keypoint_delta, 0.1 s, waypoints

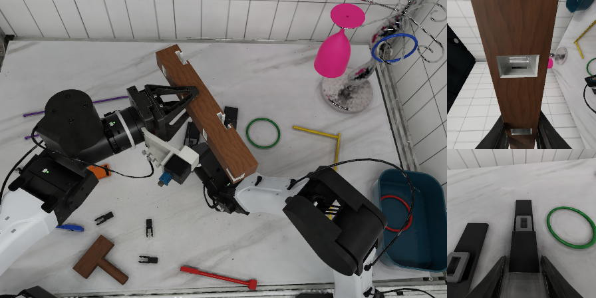R 59 823 390, 10 58 81, 99 1 -13, 50. L -21 486 314, 86 2 51, -2 100 -2, 32. Camera 849, 6 90 42, 100 -6 0

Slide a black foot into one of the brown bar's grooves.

R500501500504502499495501501 L500501500501485500499509500
